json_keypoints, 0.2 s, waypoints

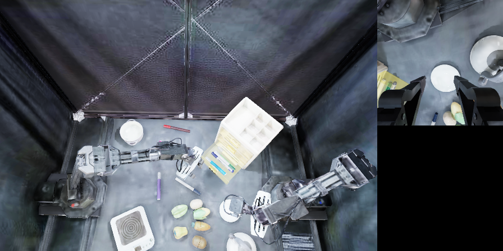R -82 -284 193, 11 -10 -99, -95 26 -13, 41. L 104 -57 87, -10 -27 -96, -83 55 -7, 41. Camera -171 4 1134, 44 -2 -90, 2 -100 3
{"right": {"points": [-95.7, -272.3, 311.6, -53.0, -292.5, 197.1, -111.7, -276.2, 188.8]}, "left": {"points": [116.1, -24.3, 201.7, 78.7, -40.4, 84.8, 129.6, -74.0, 89.1]}}

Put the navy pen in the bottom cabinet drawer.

{"right": {"points": [-95.7, -271.8, 311.5, -52.6, -292.0, 197.1, -111.8, -275.7, 188.7]}, "left": {"points": [113.5, -14.8, 192.5, 71.7, -27.3, 76.5, 124.2, -59.3, 77.4]}}
